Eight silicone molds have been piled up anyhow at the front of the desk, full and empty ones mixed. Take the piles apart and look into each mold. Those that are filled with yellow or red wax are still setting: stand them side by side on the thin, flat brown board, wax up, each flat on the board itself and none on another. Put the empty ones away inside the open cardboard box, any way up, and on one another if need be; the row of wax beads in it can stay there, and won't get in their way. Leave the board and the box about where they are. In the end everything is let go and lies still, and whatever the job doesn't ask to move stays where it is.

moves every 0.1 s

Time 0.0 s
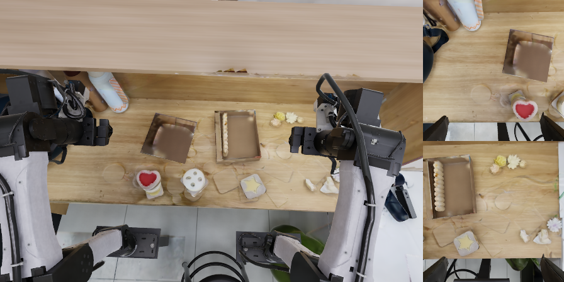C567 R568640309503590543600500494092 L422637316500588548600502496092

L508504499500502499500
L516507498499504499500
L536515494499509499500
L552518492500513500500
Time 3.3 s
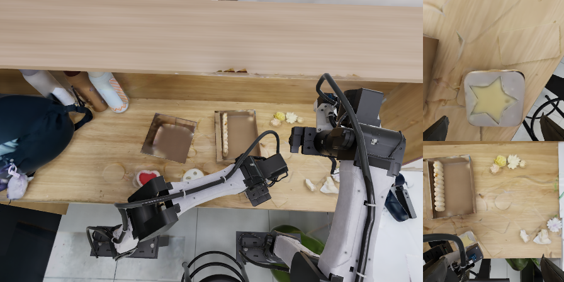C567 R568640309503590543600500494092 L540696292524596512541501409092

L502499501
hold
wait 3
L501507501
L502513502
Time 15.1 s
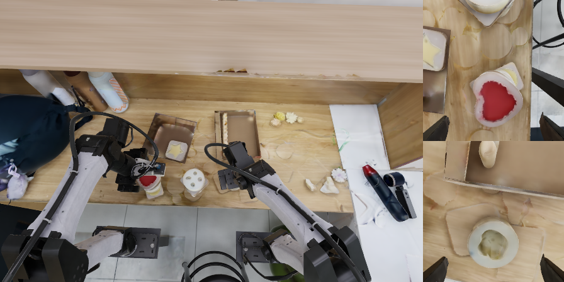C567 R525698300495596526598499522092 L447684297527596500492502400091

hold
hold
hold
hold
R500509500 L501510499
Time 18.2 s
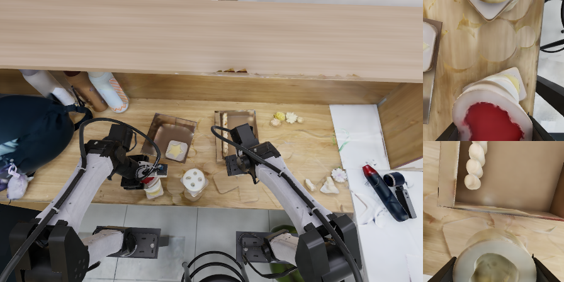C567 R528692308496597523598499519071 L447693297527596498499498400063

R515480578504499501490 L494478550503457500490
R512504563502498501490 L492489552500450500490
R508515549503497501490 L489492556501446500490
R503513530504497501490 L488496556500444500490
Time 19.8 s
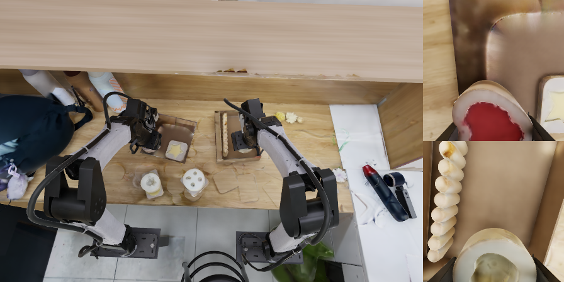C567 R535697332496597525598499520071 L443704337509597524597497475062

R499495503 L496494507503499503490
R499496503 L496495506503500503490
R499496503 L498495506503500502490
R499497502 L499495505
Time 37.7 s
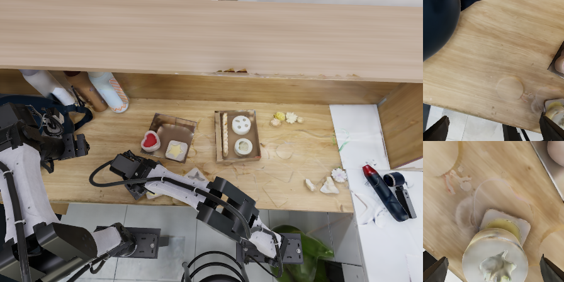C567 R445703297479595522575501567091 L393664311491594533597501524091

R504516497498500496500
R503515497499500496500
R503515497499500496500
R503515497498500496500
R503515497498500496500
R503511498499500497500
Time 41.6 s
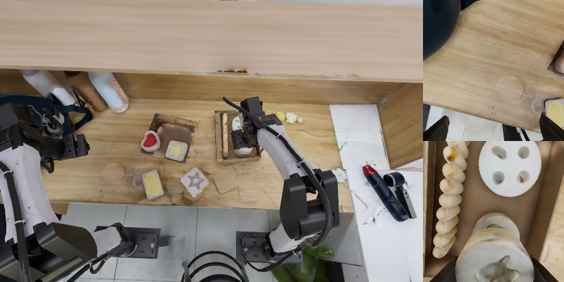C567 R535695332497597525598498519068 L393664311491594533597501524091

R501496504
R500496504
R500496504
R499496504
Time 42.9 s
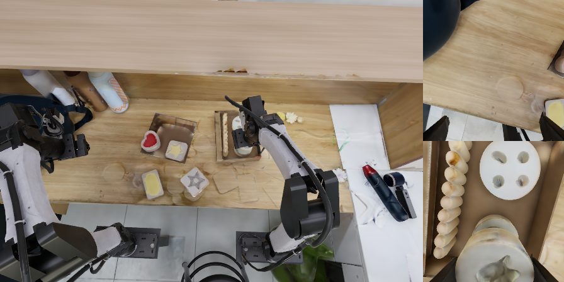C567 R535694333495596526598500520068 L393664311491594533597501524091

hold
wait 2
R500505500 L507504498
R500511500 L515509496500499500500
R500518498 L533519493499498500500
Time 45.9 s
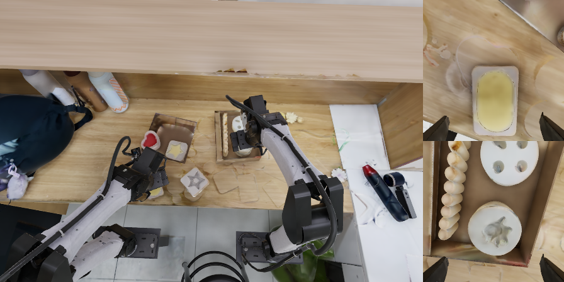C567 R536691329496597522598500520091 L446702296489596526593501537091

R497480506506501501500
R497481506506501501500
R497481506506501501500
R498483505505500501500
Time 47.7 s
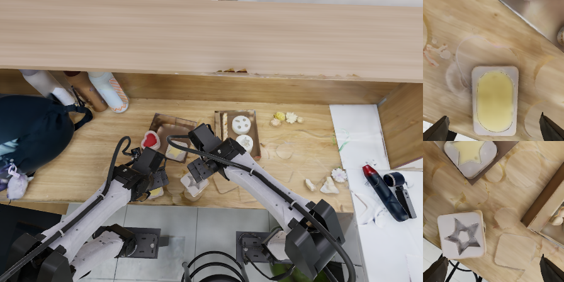C567 R496684304481596523581502559091 L446702296489596526593501537091

R462523463499488497500
R480529477499494496500
R492533487498497495500
R504530494497500494500
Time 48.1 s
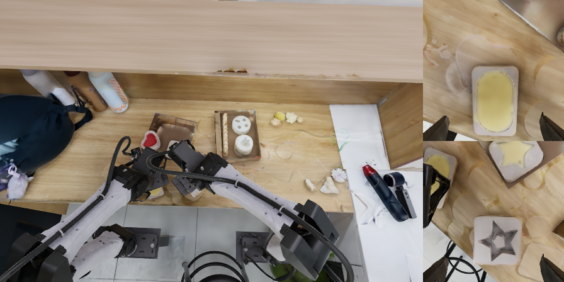C567 R486687297477595522574502567091 L446702296489596526593501537091

R507524497497501494500
R507520498498501495500
R507519499498501495500
R507519498498501495500
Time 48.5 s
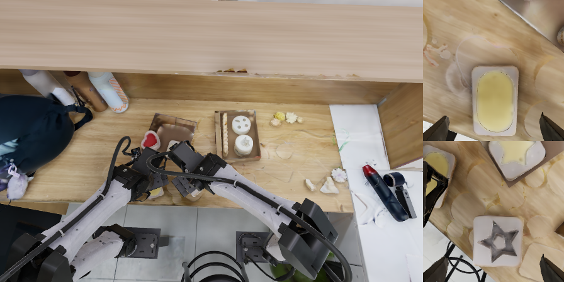C567 R486688297478595522575502567091 L446702296489596526593501537091

R507519498498501494500
R506515499498501495500
R503509500
R502503500
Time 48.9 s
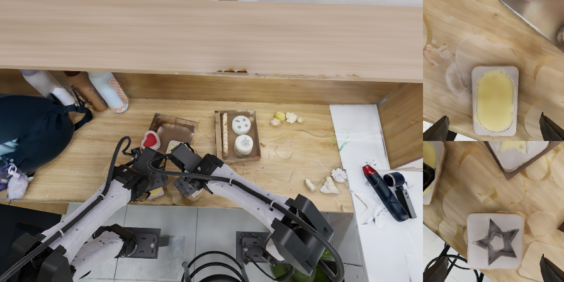C567 R487692296482596520575500566091 L446702296489596526593501537091

hold
hold
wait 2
R499508500 L501507500
R499516501 L501515500
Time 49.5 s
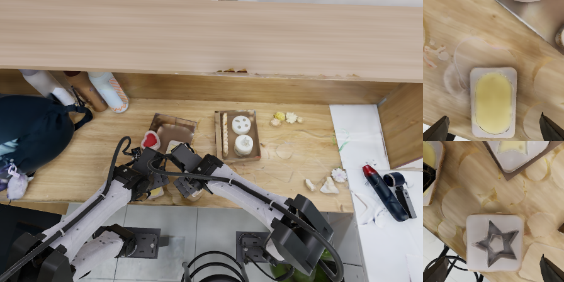C567 R487693297482596521575500566091 L446703297489596527593500537091

R500525500500501500500 L500524499
R501529499 L499528497498501500500
R502523499 L499522497
R502516498 L499516496
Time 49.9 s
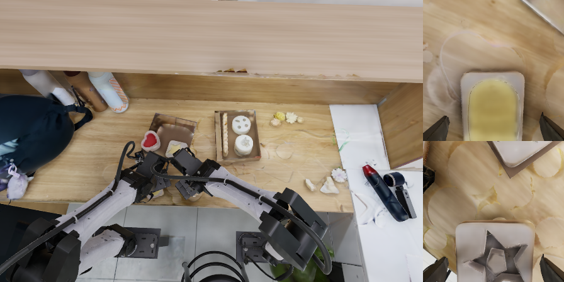C567 R487702297482596521576500565091 L446710297489596526593500537091

R501507499 L500507498
R500503500 L500503498
L500501499
hold
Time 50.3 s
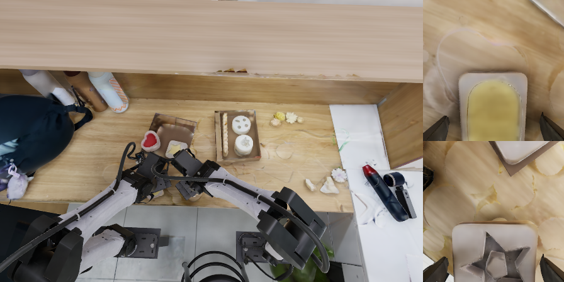C567 R487703297482596521576500565091 L446712296489596526593500536091

hold
R500501500500500499476 L499501499500500500460
R500500500500500499476 L499501499500500500460
R499500500500500500488 L499501500500500500479
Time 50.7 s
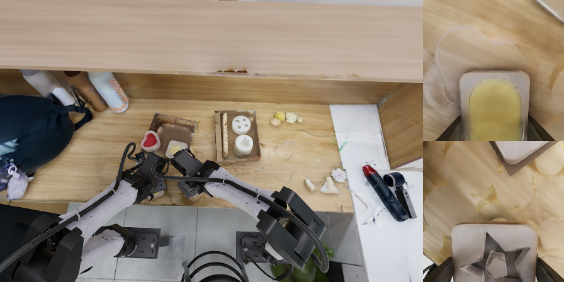C567 R487703297482596521576500565079 L446712296490596526593501536062

R499500500500500500489 L500500500500500500489
R499491500500500500489 L500500500500500500489
R499481500 L500500500500500500489
R503460508500502501490 L500491500
R505441517502504502490 L500482500
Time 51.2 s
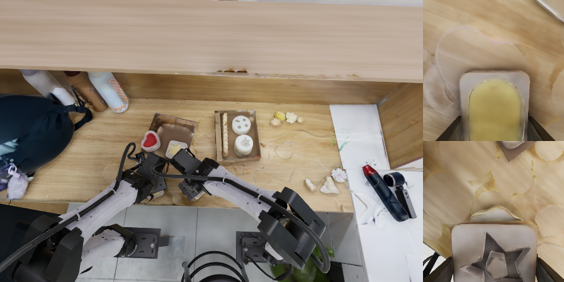C567 R490700295489598516576498565079 L446712295489596524593502536062

R512434540505510506490 L505462511501503500490
R522435559507515508490 L512444526504505499490
R535451569506518507490 L524440555507512497490
R540466570505518505490 L530447569507517497490
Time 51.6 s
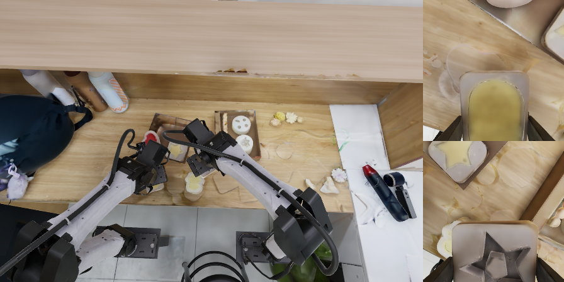C567 R500685312489597522588499548079 L450699303491596525596502529062

R542483569504517504490 L533466575503522499490
R543496567501517502490 L532479575501524500490
R543503566501517502490 L533490576501525500490
R543505568502517503490 L533495576502526500490
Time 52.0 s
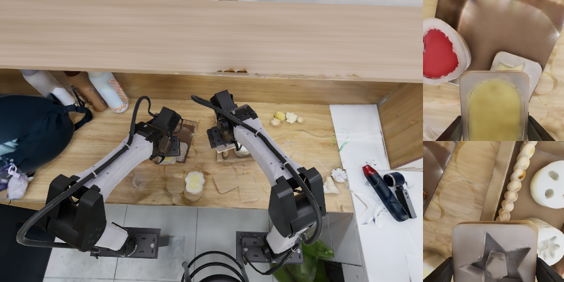C567 R517686334495597524596498526079 L462695327497597525600502506062

R542509566502516503490 L533503575502526499490
R540512566503516503490 L532509574503525499490
R533514555503513502490 L526516561503520499490
R527514546503511502490 L520520548503517499490
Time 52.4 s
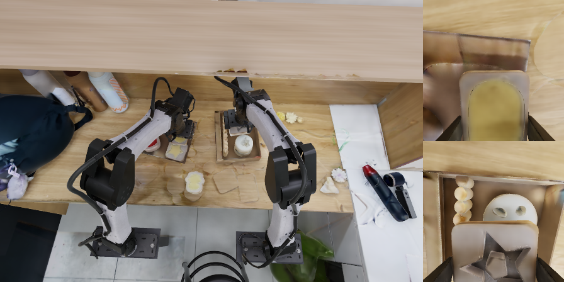C567 R531695352500597524600498509079 L473702347503597525598502482062

R516509531503508502490 L511515531502511499490
R510504523504505503490 L506509521502506498490
R505497514504503502490 L503499515503503498490
R504492511504502502490 L502493514504501498490
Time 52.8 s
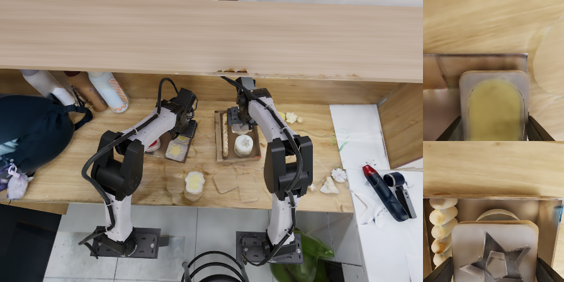C567 R533699356500597524600499505079 L475708350504597524597502475062

R504491509503502502490 L502491512504500498490
R504491509503502502490 L501491512503499498490
R504491509503502502490 L501491511503499498490
R504491509503501502490 L501492511503499498490
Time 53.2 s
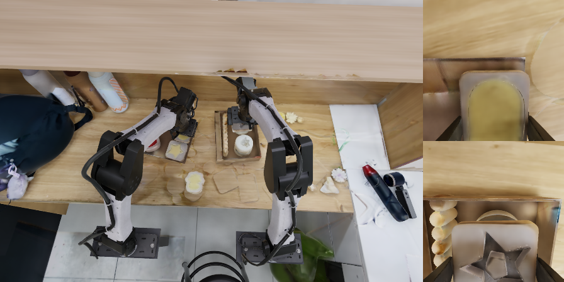C567 R534699357500597524600499504079 L475708351505597525597502474062

R503493507503501502490 L500493508
R500495504 L500496505
R499497502 L500498503
R499497501 L501499502
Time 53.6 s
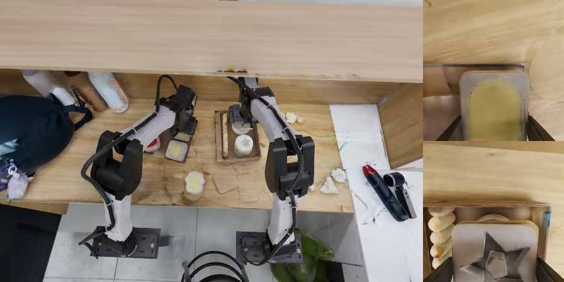C567 R535698358500596526600499503079 L475706353506596527597501475062

R499497501
R499498501
R500498501
R500498501
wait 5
R500506500 L500507500
R500514500 L500513500
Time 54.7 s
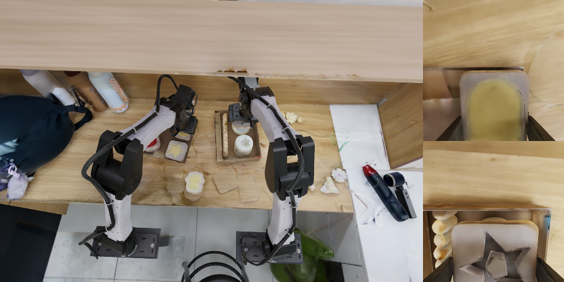C567 R534697360499596529600500503079 L476706355507596528597501475062

R501519497 L499517498
R503524491496500499490 L497519493497500501490
R503522489495500499490 L496517490496500502490
R503519490495500499490 L495515489496500502490
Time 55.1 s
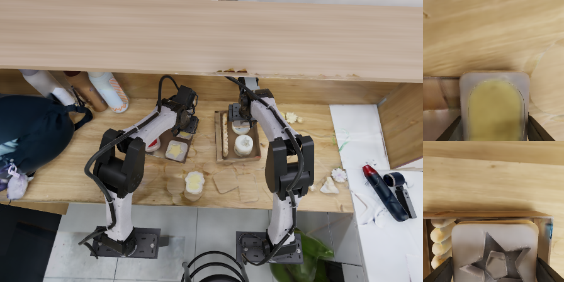C567 R534699361499595531600501503079 L476708356507595530597500475062

R502517490495500499490 L495512490496500502490
R502516490495500499490 L496511490496500501490
R501517490495500499490 L496510490496500501490
R502516490495500499490 L496510490497500501490
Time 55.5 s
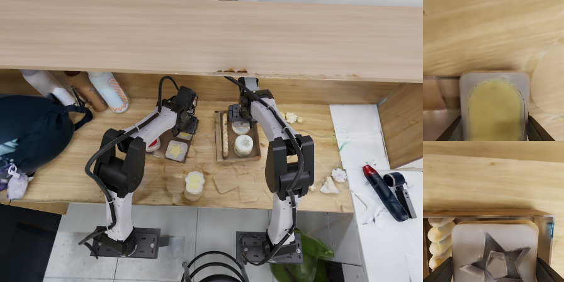C567 R535700360499595530600500502079 L476710355507596528597501475062

R501514492496500499490 L496509491497500501490
R501510495497500499490 L497505494
R500506497
R500502499
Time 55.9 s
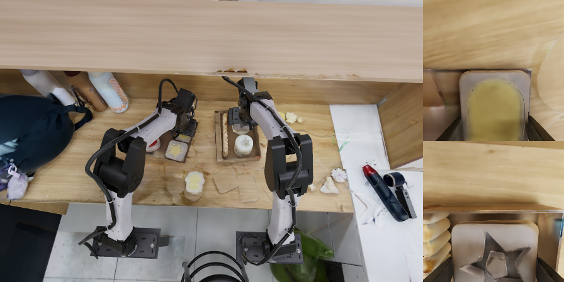C567 R535703359499596527600500502079 L475711354506596527597501475062

hold
hold
hold
hold
R499501499500500500514 L500498501501500500514
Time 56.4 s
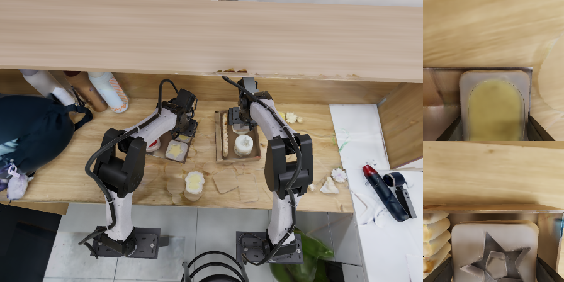C567 R535703359499596527600500502079 L475712353506596526597501475062

R499501499500500500514 L500497501501500500513
R499501498499500500510 L500497501501500500509
L500497501
R500494499 L500492501
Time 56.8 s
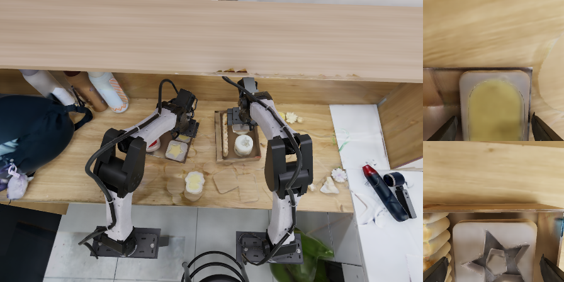C567 R535703358499596527600500502091 L475712353506596526597501475074

R500489500 L500487501
R499481502 L500480501
R498472507503500501500 L500472502
R506465496505501501500 L506464488503500499518
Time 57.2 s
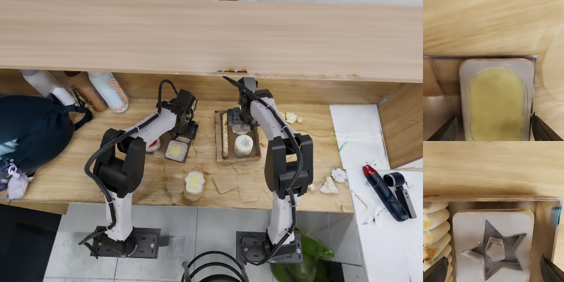C567 R535702356500597523600499502091 L474712351504597522597501475074

R515459483506501501500 L512456476505500498518
R528453464507503501500 L518456453505501498509
R536446456509504501500 L523464435504501498500
R540448451510504501500 L524475426
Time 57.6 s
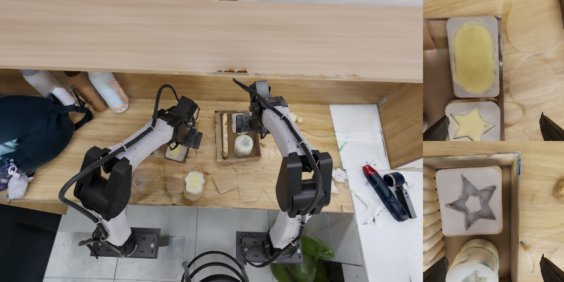C567 R544692343501597524600499498091 L478700334508597524596499472091

R539455449509503500500 L521480426502499500500
R538462450508502500500 L519483430502498500500
R536466450507501500500 L517485431502497501500
R530472457506501500500 L513490440502496501500
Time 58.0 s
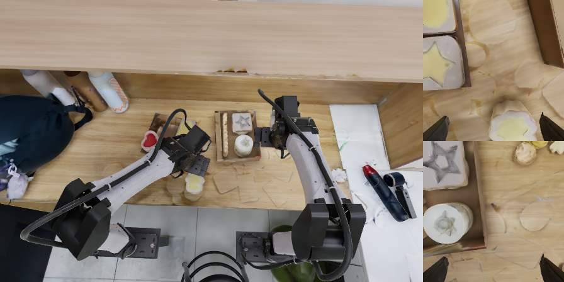C567 R556681325503595530600499492091 L485695309509597524595499468091

R524475464505500500500 L510494450502495501500
R516482475504499500500 L505498468503494501500
R510487482503498500500 L501502480502494501500
R504490490503498500500 L498501492503495501500
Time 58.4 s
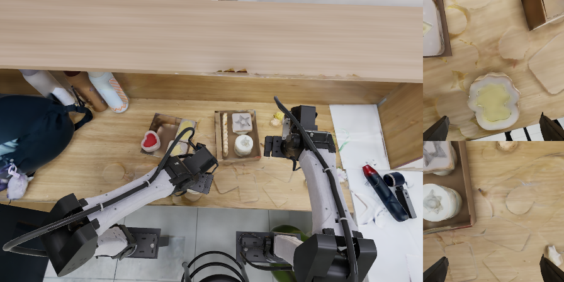C567 R562678317504595531600499491091 L487696297508597524595499469091

R501492495503498500500 L498498498503497501500
R501492497503499500500 L500495501503498500500
R501492497503499500500 L501494501503499500500
R501492497503499500500 L501494501504499500500
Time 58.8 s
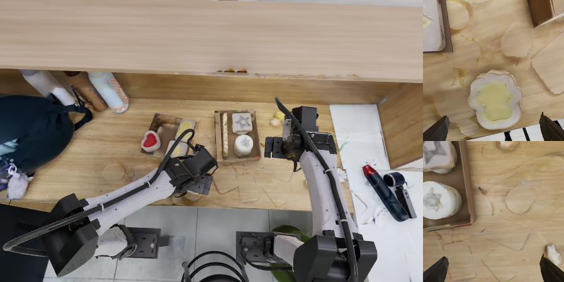C567 R562677316503595531600499492091 L486697297507597524596500472091

R500492497503499500500 L501494501504499500500
R500493498 L500495501
R500496499 L499498502
hold
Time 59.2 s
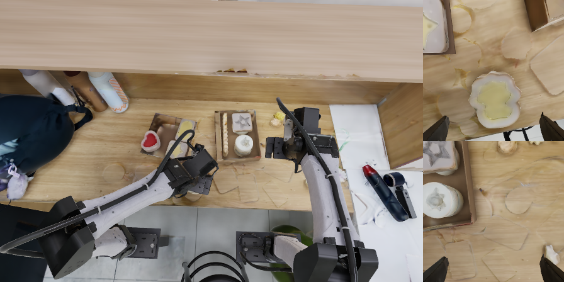C567 R562675316503594534600500492091 L486695297507596526596500472091

hold
hold
hold
hold
L501510500
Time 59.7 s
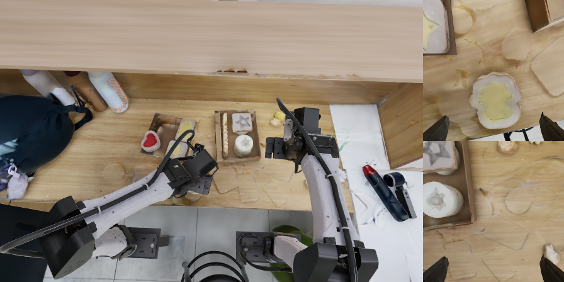C567 R562675316503594534600500493091 L486695297507596527596500473091

L502519501
L500531499
L498540498497501502500
L496537497496501504500
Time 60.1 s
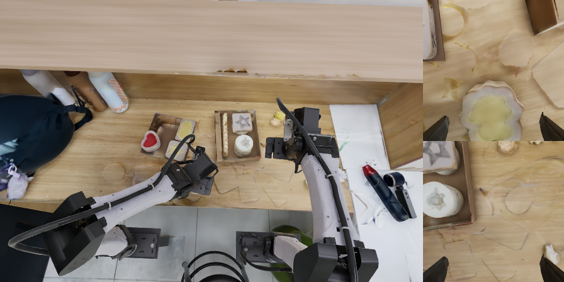C567 R562675316503594534600500493091 L488702298510595530596498473091

L496528496496501504500
L498515498497501502500
L498509498
L498507498
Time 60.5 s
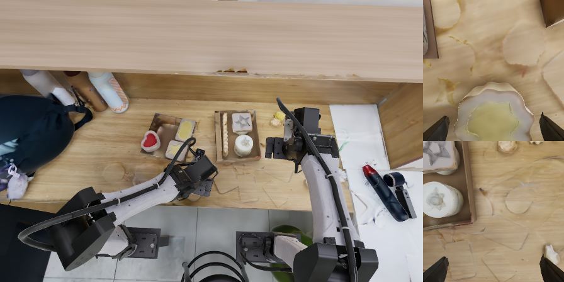C567 R562675316503594534600500493091 L487707298508596528596500473091

L499507499
L499507499
L499506498
L500505498498501501465
L500503499499501501465
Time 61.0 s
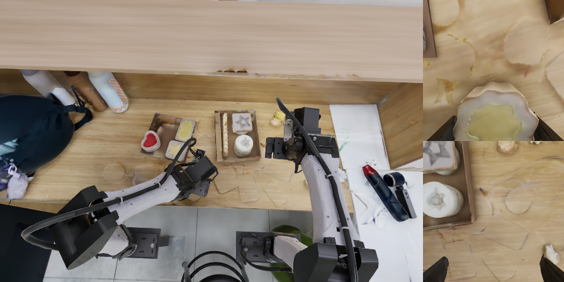C567 R562675316503594534600500493091 L487708298507596527596501472071

L500502499499501500482
L501502499499501500488
L501502498499501500488
L501502498499501500489
L500502499
hold
L500492499
L500483499
L490474515
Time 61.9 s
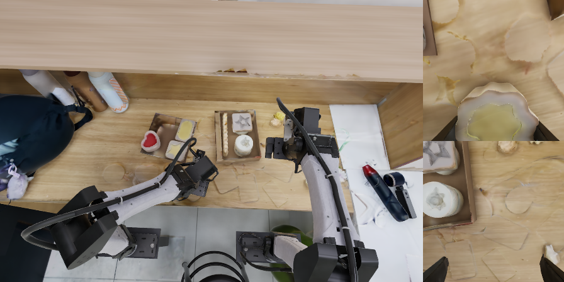C567 R562675316503594534600500493091 L486708297506596526596501471068

L483465534
L472458558504498497490
L469453574507499496490
L464456579507501497490
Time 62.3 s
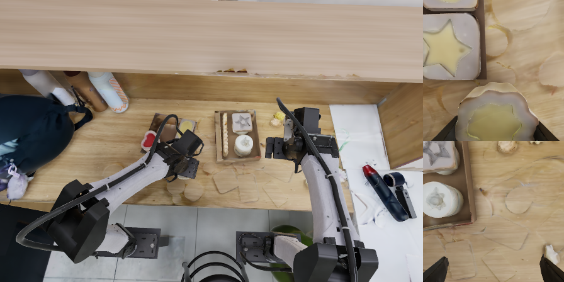C567 R562675316503594534600500493091 L477701310505597522597501475068

L461463577505502499490
L459468576504503499490
L460469577505504499490
L459473577506504498490
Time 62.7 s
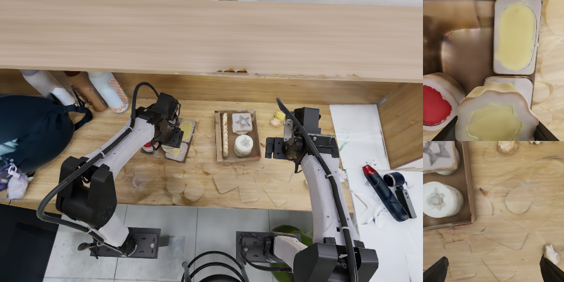C567 R562675316503594534600500493091 L461695338504597522597501477068

L459477575506503499490
L464487565505503499490
L470495555505502499490
L483498535505502499490
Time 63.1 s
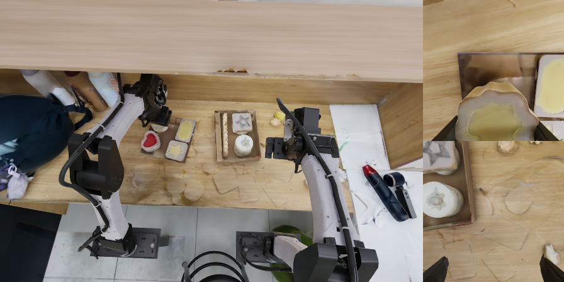C567 R562675316503594534600500493091 L451696356505597523597501476068

L491498521504501499490
L497490514505500499490
L498484514506499499490
L498481513507499499490
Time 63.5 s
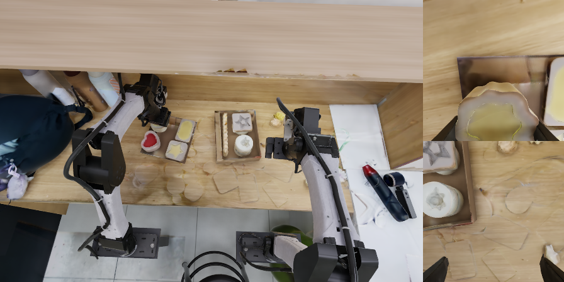C567 R562675316503594534600500493091 L449701358505598521596500474068

L498480514507498499490
L497481513506498499490
L497481511506498499490
L497484509505498499490
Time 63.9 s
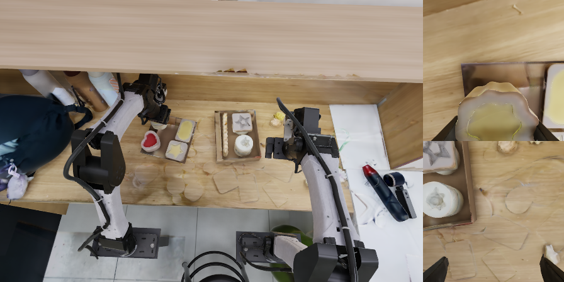C567 R562675316503594534600500493091 L449699360506597523596501474068

L498488505503498499490
L499489504503499499490
L500490503
L500493500
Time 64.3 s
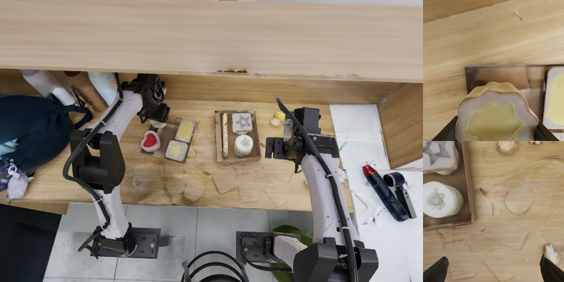C567 R562675316503594534600500493091 L449697362506597525597500474068

L500494500
L500494500
L500494500
L500495500
L500497500
hold
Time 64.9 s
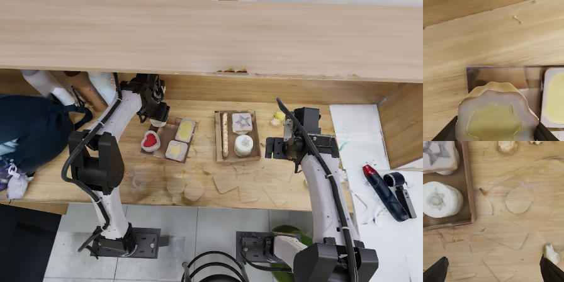C567 R562675316503594534600500493091 L449696362506596526597500475068

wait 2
L499509500
L499516500
L498527500
L498540494497499501490
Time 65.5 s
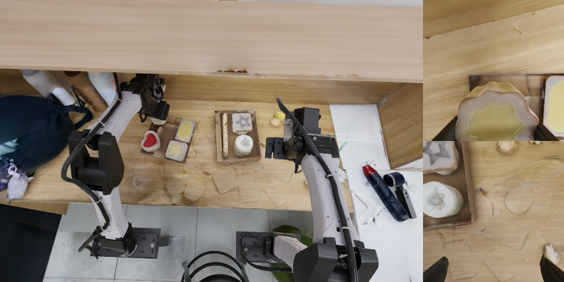C567 R562675316503594534600500493091 L449697365507595531597501475068

L498541490495499501490
L498538488494500501490
L499531490494500501490
L499527490493500501490
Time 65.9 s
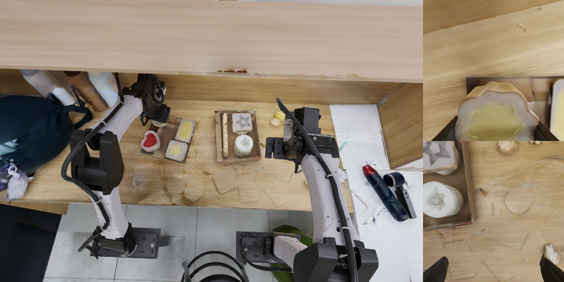C567 R562675316503594534600500493091 L449701364507594532597501475068

L499526490493500501490
L499526490494500501490
L499526490494500501490
L499526490493500501490
L499522491494500501525
